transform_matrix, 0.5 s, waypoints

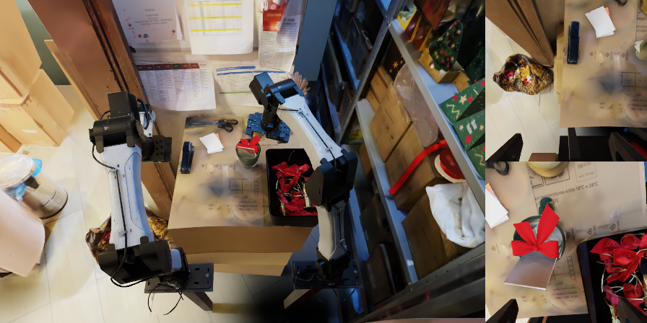R 387 -52 219, 22 6 -97, -22 -97 -11, 87. L 270 274 301, 43 0 -90, 1 -100 0, 79. Camera -172 39 921, 55 -1 -83, -2 -100 0
right matrix: 0.950 -0.220 0.220 0.387 -0.238 -0.969 0.059 -0.052 0.201 -0.108 -0.974 0.219; gripper: 0.087
left matrix: 0.901 0.009 0.433 0.270 0.010 -1.000 0.002 0.274 0.433 0.002 -0.901 0.301; gripper: 0.079

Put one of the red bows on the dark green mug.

right matrix: 0.959 -0.184 0.214 0.359 -0.194 -0.981 0.027 -0.113 0.205 -0.067 -0.977 0.231; gripper: 0.088
left matrix: 0.902 0.009 0.432 0.270 0.010 -1.000 0.002 0.274 0.432 0.003 -0.902 0.300
